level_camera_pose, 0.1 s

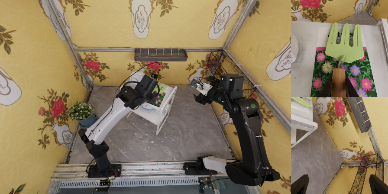R 299 460 448, -18 49 85, 45 -73 52, 92. L 42 526 453, 34 67 66, 89 1 -46, 20. Camera 894, 1 77 64, 100 -1 0
R575615362482549585545427552092 L511632363534567566589501454020

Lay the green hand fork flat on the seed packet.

L512632365536562570589499455010
